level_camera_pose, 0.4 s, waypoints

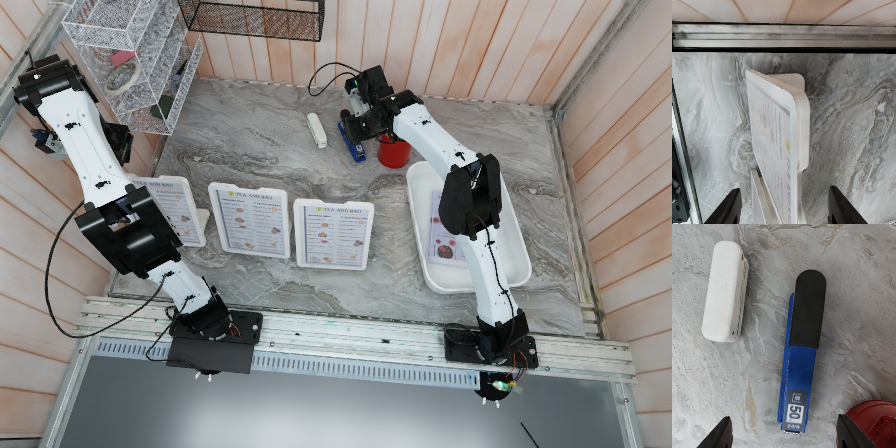R 70 814 691, -26 84 48, 90 3 44, 61. L -418 667 459, -11 99 8, 9 -7 99, 49. Camera 921, 2 89 46, 100 -2 0
R517703423474584548590503544061 L395667365489599508509493599049

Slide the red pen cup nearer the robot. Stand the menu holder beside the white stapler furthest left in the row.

R517705427480580557595501532061 L396667364490599506509495599050
